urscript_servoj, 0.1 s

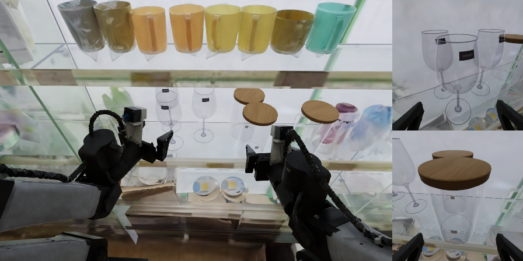R joints 21 45 3 29 16 4, 282 -170 93, 97 9 -22, 9 -100 0, 93. L joints -9 69 8 55 15 1, 322 135 119, 91 -41 -9, -41 -91 0, 93. Camera -88 0 513, 72 4 -69, 4 -100 -1
servoj([0.3734, 0.7838, 0.0527, 0.5059, 0.2713, 0.0624]) # right
rq_move(2) # right
servoj([-0.1489, 1.2037, 0.1465, 0.9670, 0.2693, 0.0208]) # left
rq_move(0) # left

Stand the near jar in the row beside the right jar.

servoj([0.3834, 0.7819, 0.0665, 0.5338, 0.2675, 0.0549]) # right
rq_move(0) # right
